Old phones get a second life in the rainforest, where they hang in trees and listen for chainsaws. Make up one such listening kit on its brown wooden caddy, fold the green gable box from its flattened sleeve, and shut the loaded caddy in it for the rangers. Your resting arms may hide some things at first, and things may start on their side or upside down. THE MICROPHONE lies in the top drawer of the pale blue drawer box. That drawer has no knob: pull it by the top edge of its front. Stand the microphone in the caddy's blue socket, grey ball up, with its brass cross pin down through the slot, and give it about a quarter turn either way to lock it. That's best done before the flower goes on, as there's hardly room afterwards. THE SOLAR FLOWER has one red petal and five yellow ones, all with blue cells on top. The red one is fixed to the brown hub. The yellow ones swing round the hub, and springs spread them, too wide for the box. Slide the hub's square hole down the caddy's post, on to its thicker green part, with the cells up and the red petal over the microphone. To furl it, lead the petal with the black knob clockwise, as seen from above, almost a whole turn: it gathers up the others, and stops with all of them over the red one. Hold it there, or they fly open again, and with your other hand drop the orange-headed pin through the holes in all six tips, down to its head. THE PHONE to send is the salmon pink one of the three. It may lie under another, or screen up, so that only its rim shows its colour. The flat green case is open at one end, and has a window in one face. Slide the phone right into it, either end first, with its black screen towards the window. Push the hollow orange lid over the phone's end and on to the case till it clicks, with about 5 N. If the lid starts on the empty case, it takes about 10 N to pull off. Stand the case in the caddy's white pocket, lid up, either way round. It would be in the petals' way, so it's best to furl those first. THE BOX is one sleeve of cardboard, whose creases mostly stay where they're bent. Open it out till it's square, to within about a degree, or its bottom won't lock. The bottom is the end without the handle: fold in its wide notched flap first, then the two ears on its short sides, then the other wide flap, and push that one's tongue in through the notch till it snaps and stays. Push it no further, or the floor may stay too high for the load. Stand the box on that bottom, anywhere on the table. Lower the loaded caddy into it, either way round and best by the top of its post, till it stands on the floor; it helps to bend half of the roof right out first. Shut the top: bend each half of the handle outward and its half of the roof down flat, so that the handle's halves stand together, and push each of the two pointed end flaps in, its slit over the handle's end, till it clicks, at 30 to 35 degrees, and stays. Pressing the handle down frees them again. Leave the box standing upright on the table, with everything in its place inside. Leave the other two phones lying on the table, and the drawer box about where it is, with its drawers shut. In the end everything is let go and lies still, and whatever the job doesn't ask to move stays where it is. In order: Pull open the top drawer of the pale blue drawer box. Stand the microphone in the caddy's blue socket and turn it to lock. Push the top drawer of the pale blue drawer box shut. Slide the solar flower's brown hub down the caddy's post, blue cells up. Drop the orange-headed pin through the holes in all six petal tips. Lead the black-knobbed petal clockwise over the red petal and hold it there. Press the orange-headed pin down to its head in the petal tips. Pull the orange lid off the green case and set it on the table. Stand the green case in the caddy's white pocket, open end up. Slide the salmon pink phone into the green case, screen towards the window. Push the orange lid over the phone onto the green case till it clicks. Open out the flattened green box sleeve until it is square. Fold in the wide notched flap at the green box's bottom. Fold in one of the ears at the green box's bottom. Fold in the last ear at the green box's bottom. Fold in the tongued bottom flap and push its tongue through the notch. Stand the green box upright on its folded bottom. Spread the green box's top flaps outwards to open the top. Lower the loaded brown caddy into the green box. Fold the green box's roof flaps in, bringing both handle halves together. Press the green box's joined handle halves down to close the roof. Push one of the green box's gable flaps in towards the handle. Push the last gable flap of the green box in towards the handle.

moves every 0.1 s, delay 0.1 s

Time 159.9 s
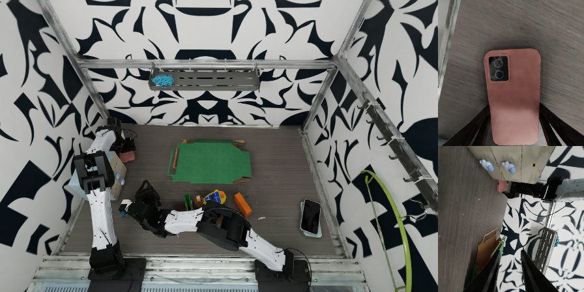C551 R426695356468520593479403514032 L376727419490596527593500536075

L501500499500499500460
L501500499500499500460
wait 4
L501490499
L501480499
L507462501502501499490
L514445504504504499490
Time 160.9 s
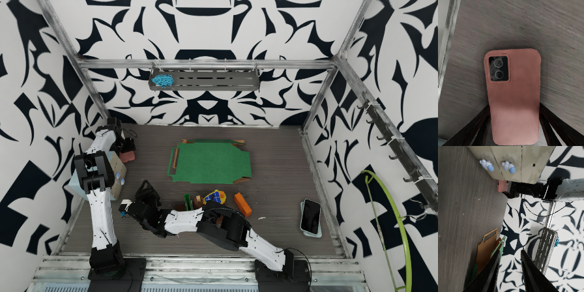C551 R426695356468520593479403514032 L376727418490596526593500536075

L529430505509509497490
L525434508510508498490
L536423510515513498490
L527426511515511499490
